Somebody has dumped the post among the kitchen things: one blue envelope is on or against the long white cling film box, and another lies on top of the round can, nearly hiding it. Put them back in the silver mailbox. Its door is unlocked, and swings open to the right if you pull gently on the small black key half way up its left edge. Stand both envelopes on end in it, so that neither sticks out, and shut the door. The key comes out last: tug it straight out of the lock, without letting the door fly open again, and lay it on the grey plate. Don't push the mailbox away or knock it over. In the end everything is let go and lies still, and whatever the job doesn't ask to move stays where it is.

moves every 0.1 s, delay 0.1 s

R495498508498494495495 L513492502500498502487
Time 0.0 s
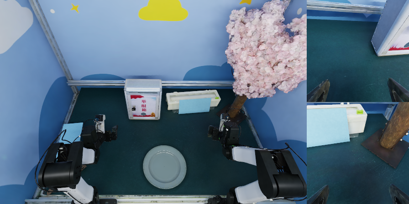C549 R599704380516554583599493486093 L444703381519541589598489484094

R490495515495488491495 L525485503501495503487
R486492523493483487491 L536477503502494504481
R484488528493480485494 L534469504504492504488
R481490527492478484492 L527467503504489503483
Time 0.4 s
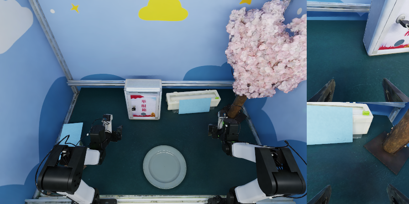C549 R598702384513556582599485494085 L455701380519542589598493482073

R479494524491477483494 L525469500502488503489
R483498515493483488500 L513479499501490501494
R483498515493483488494 L513481500500490501491
R483498517492482487495 L516480501500490501491
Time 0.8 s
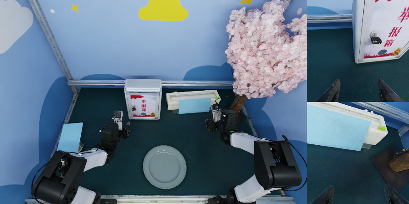C549 R593700391506560580595472513077 L466693380514539591599497486058

R480494524491479485492 L525476508501491502490
R478491525492477484494 L528472514503491501494
R478494522491477484491 L519477524503489501500
R478497520490476484494 L514489530500488502500
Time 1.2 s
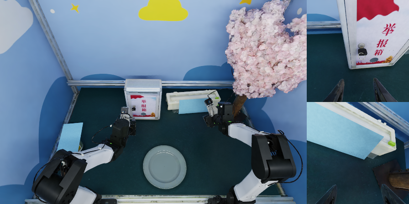C549 R589697399501565576587461532067 L475686383509537592600499490047

R479499519489476483492 L506498522499491502500
R479498518489476483494 L500499511499493501500
R479498516489476483492 L497498502499496501500
R479499515489476484495 L499497501500497500500
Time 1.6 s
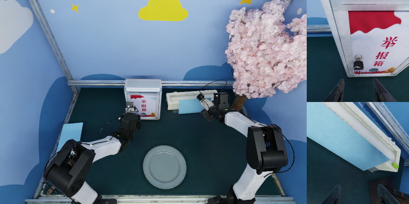C549 R584695406497570571573453550058 L478685389503537593600501497046

R480501514489476484494 L500496501
R481501512489476484500 L501494502
R481502511488476484500 L501495502
R482502509488476484500 L501496502
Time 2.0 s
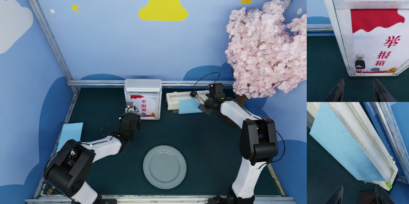C549 R578692414493577564550447569050 L478685389500538593600501499046

R483502508488476484500
R485504505488477484500
R489506499490482488500
R491507497490484489500
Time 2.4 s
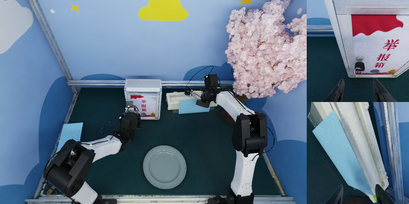C549 R574690420493582557526446580050 L478684389500537593600501500046

R492507497491485489500
R492504502492485490500
R493505499493488492500
R494506497493488491500
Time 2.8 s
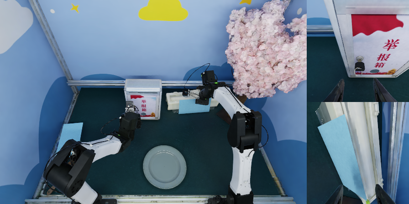C549 R572690421493585552510449585050 L478684389500537593600501500046

R494506498492488490500
R493505501492486489500
R494506499493489491500
R497508493493492494500
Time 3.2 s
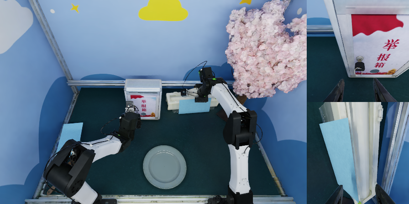C549 R570689423494587549499451587050 L478684389500537593600501500046

R500509491494496496500
R500507494496497498500
R499505497497498498500
R499505497497498499500
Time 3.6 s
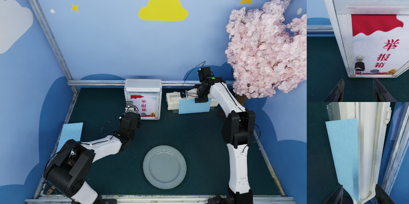C549 R570690422495589545492455589050 L478684389500537593600501500046

R499504498
R499504498
R499502499
hold
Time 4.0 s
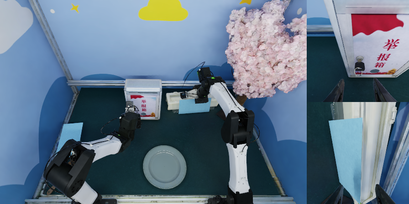C549 R570691422496590543490457590050 L478684389500537593600501500046

R498499501
R498499501
hold
hold
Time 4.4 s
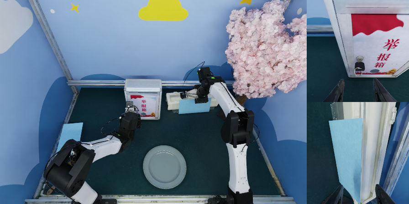C549 R570691422496590543490457590050 L478684389500538593600501500046

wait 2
R498509502 L502504509
R497517504500501500500 L503507516
R496519505 L503506517
R497523505 L501503516
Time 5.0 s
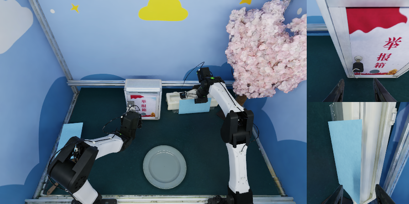C549 R569692422495590543490457590050 L479687391500539592600502500046

R498522505 L499497515
R500519505 L499495515503501499500
R501515504 L500496512
R501513504500503500500 L499497510
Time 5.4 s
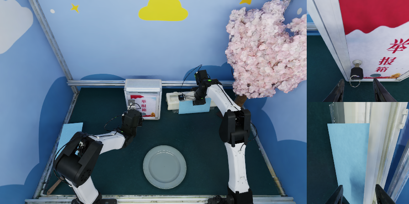C549 R568697423495590542489457590050 L479689395500539592600501500046

R501513504 L499498510
R501514504 L499498512
R501513504 L499498512
R501509504 L499497510
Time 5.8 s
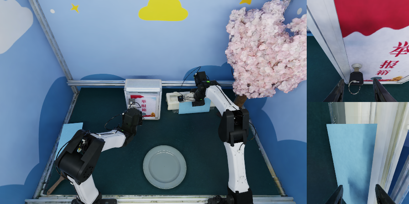C549 R568701424495591541489458590050 L479689397500539592600501499046

R501506503 L499497507
R502506501 L498496505
R502507500 L498496504
R502507500 L498495504
